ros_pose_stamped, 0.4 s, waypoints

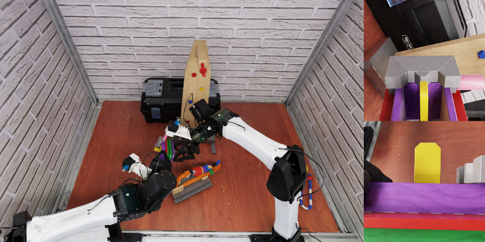R 278 85 212, -26 76 -59, 96 13 -25, 70. L 238 136 236, 95 -6 -30, 26 -40 88, 42. Camera -116 65 887, 63 -1 -78, 1 -100 1
right_pose: {position: {x: 0.2779, y: 0.0850, z: 0.2122}, orientation: {x: -0.628, y: -0.634, z: -0.200, w: 0.405}}
right_gripper: {position: 0.0698}
left_pose: {position: {x: 0.2380, y: 0.1356, z: 0.2357}, orientation: {x: 0.684, y: 0.429, z: 0.480, w: 0.342}}
left_gripper: {position: 0.0420}

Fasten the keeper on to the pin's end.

right_pose: {position: {x: 0.2760, y: 0.0750, z: 0.2082}, orientation: {x: -0.630, y: -0.634, z: -0.198, w: 0.402}}
right_gripper: {position: 0.0878}
left_pose: {position: {x: 0.2380, y: 0.1350, z: 0.2355}, orientation: {x: 0.688, y: 0.427, z: 0.474, w: 0.345}}
left_gripper: {position: 0.0000}
